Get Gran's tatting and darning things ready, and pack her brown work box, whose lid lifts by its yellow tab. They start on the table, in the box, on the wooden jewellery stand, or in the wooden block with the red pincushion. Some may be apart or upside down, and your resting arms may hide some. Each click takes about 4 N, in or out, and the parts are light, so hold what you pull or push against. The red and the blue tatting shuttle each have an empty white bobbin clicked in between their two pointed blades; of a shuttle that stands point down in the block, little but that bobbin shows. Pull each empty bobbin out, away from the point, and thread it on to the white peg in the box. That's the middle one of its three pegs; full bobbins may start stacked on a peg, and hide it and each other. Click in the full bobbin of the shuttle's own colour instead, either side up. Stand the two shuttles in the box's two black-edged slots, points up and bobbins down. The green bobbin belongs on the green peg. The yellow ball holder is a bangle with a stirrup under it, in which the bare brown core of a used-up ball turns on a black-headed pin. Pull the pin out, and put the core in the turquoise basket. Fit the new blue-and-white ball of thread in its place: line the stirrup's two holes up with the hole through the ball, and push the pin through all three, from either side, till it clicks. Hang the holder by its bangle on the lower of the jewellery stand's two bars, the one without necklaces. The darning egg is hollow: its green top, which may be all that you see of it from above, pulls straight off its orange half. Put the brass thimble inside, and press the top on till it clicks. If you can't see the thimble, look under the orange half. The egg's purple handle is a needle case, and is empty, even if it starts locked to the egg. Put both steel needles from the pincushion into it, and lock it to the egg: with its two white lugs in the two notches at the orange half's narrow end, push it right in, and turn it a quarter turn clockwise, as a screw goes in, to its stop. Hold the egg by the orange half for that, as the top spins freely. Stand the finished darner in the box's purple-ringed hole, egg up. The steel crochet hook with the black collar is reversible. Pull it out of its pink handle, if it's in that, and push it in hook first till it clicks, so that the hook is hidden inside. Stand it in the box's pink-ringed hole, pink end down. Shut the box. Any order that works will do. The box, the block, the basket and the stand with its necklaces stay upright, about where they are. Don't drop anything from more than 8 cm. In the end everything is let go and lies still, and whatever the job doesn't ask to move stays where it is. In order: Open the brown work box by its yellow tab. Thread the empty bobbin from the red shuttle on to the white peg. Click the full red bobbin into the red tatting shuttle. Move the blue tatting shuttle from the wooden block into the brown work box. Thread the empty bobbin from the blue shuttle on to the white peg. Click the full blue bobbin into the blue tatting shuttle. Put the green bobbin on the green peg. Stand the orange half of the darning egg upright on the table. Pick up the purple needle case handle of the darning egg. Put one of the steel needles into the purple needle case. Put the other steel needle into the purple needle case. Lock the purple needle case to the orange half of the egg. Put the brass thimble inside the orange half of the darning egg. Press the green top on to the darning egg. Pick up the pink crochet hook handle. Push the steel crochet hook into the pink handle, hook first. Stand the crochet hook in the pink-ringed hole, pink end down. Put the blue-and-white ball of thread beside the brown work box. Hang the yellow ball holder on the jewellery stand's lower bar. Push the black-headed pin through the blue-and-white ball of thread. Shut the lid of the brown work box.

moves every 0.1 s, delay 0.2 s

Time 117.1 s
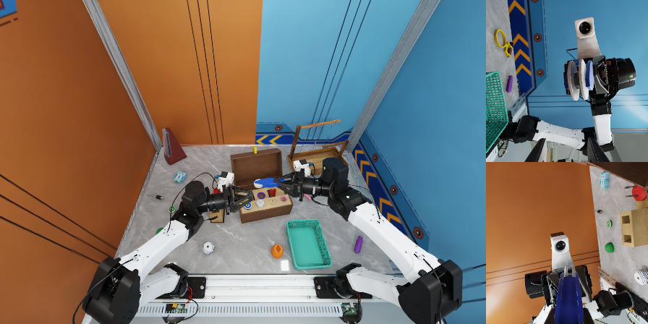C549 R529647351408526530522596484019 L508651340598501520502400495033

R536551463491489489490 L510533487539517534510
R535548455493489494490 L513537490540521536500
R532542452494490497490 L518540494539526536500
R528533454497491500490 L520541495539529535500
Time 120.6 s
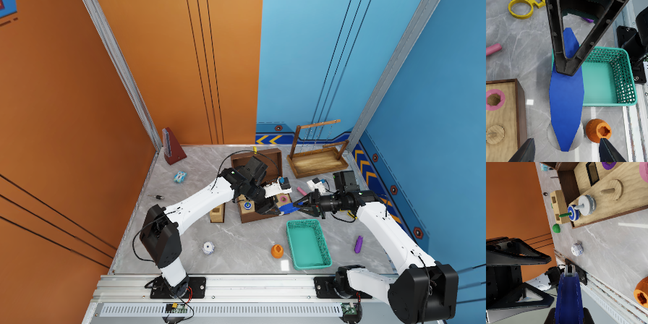C549 R549670339413546515543588480019 L534669339572568488502481402051

L498503496
L498503497
L498503497
L499503497
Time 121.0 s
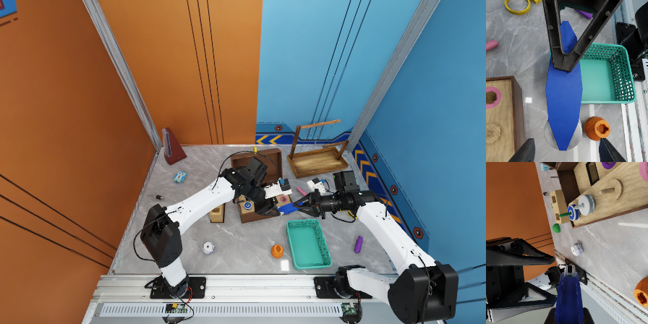C549 R549670338413546515543588480019 L533670338571569487502480402051

L499503497
L498503497
L498503498
L498503498
L502506498
L505509498498501500500
L508512499
L510513500499501499500
L510509501
L510506501501501497500
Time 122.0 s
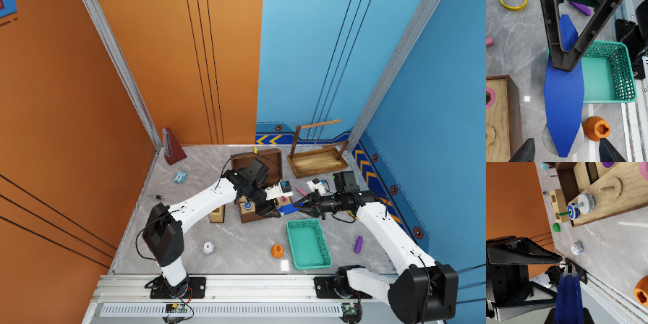C549 R549670338413546515543588480019 L535673338570570485501479402051

L507502501501500497460
L505500501500500497460
L503499501500500498467
L503498500499500498468
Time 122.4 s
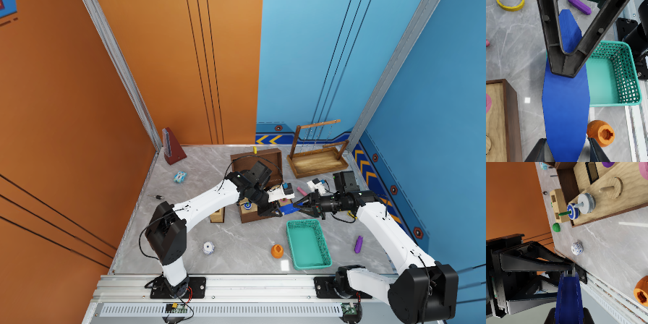C549 R549670338413546514543588480019 L536675338571569485499480402033

L503498500499500498468
L503498500499499498468
L503498500
L503498500
L503498500
L503498500
L502498500
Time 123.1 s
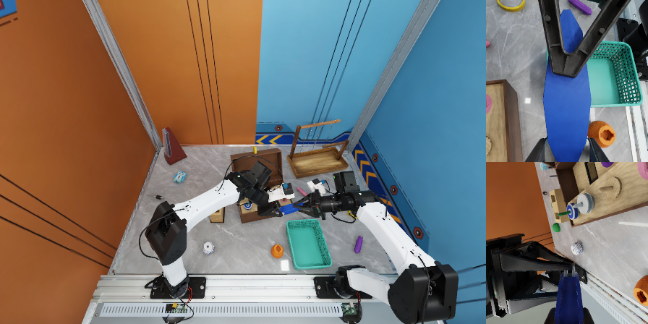C549 R549670338413546515543588479019 L537676338571569485499480402033

L502498500
L501498499
L501498499
R500498501 L498501500499500500490
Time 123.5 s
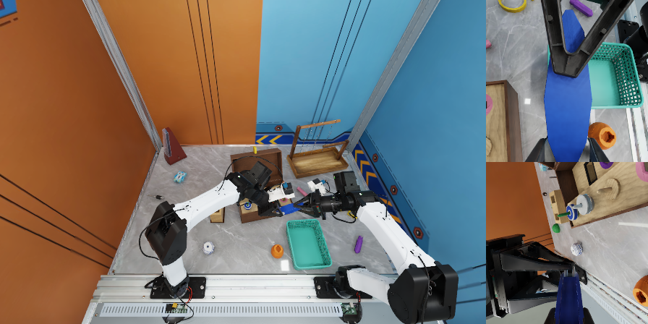C549 R549670338413546515543588479019 L537676338571569486500479402033

R500498501 L495503501499499502490
R500497502502500500490 L490509500497499505490
R501497503 L485514498496498507490
R501497504 L482517496495498508490
R501496504503501500490 L480520495495498509490
R500495504 L479518496495498509490
R500494504503500501490 L477517496496498508490
R498495502 L477513497498499506490
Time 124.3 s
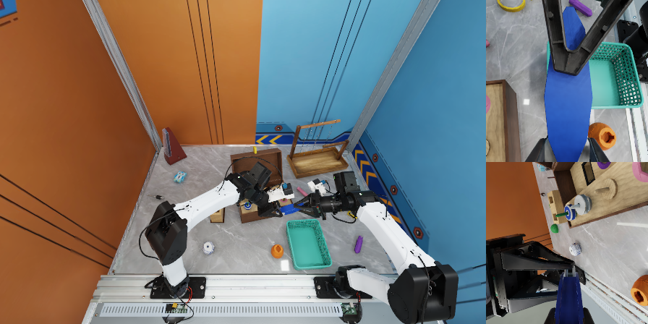C549 R549671338413547515544587479019 L537677338572568485500479402033

R496495500502499502490 L478510497499499504490
R496495500501498502490 L478507497500500503490
R497495500 L479504498501500501490
R497495500 L474502497501499502490
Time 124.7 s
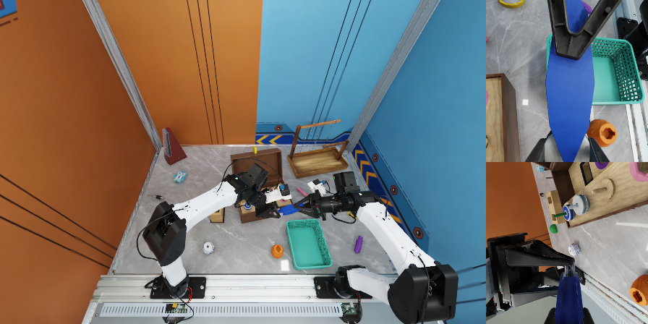C549 R549671338414548515544587479019 L534679338572568485500478402033

R497495501 L470501497501498503490
R497495501 L462491501501491511490
R498496501 L457479505501484519490
R498497501 L461477519502476526490
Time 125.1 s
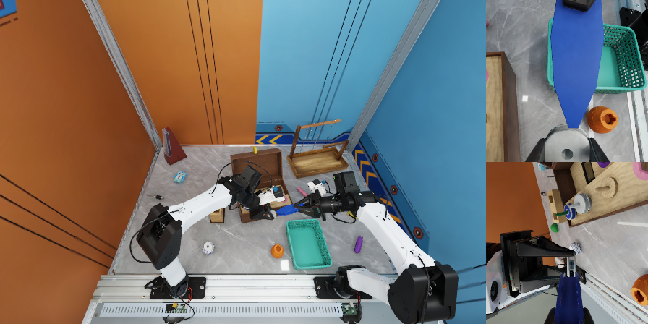C549 R549671338413547515544588479019 L528681338571569485503477403033

R498497501 L467479531504470531490
R498497501 L479496542504469531490
R498498501 L487517547502470532490
R498498501 L491531540500475528490
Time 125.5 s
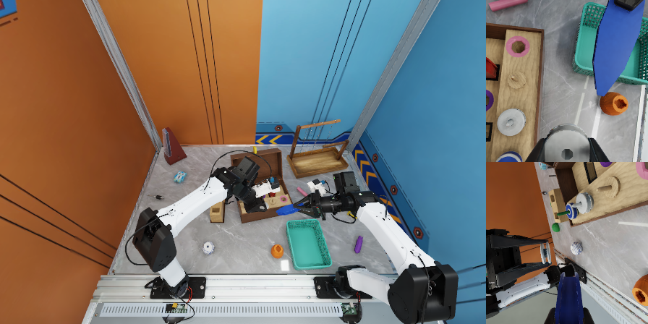C549 R549671338413546514543588479019 L521673345558581502526484405033

R499498501 L491529532501480523490
R499498501 L488522519502486515490
R499498501 L489516511503491509490
R499498501 L490508506502494505490
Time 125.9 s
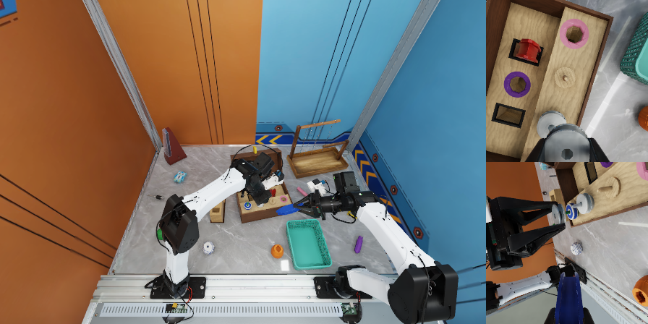C549 R549671338412546515543588480019 L523683357535593512549493413033

R499498501 L492505504502497504490
R499498501 L494500503502498503490
R499498501 L495499503502498503490
R499498501 L494500502501498503490
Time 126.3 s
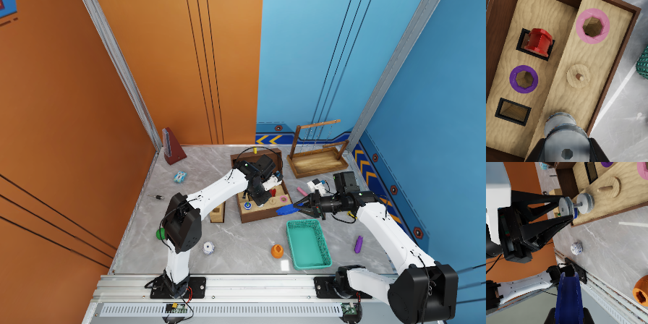C549 R549671338412546514543588480019 L521686358531594514553495415033

R499498501 L494500502501498503490
R499498501 L494500502501499503490
L494500502501499503490
L494500502501499503490
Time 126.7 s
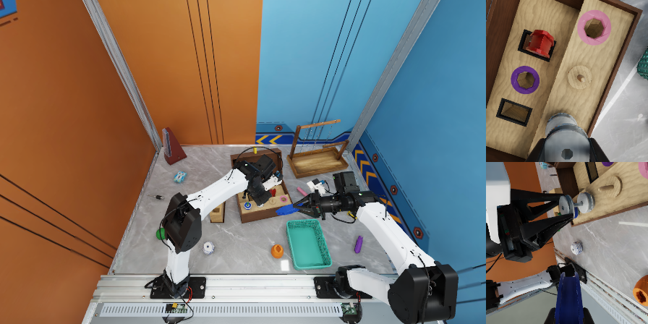C549 R548670338412546514543588480019 L521686358531594515553496415033

L494500502501499503490
L494500502501499503490
L495500501
L496499501
L496499500
L497499499
L498499499
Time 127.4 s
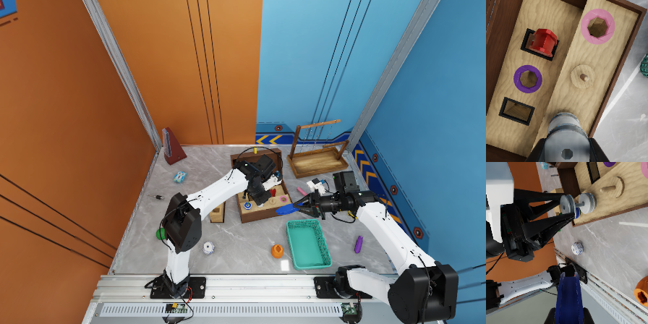C549 R548670338412546514543588480019 L521686359530594516554497416033

L498499499
L498499500
L498499499
L498499499
L498499499
L498499499
L498499499
L498499500
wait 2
L501498501
